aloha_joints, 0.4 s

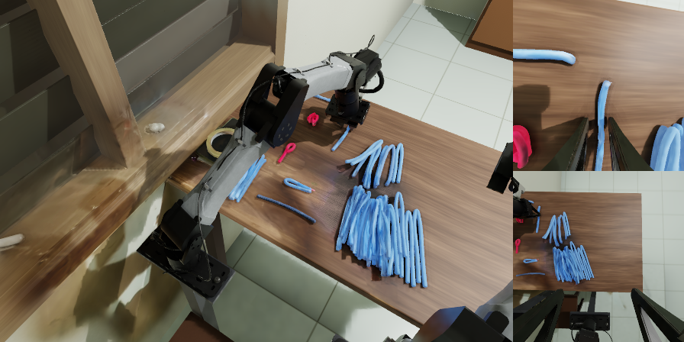R joints -12 76 97 -84 -7 -12, 270 -261 308, 48 2 -88, 2 -100 -1, 92. L joints -13 148 131 -53 1 -17, 563 89 16, 32 -9 -94, 5 -99 11, 28. Camera -191 -83 734, 52 33 -79, 54 -84 0
[-0.224, 2.586, 2.292, -0.934, 0.018, -0.297, 0.30, -0.217, 1.320, 1.697, -1.465, -0.120, -0.211, 1.00]

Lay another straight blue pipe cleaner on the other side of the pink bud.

[-0.232, 2.478, 2.211, -0.961, 0.016, -0.296, 0.31, -0.217, 1.320, 1.697, -1.465, -0.120, -0.211, 1.00]
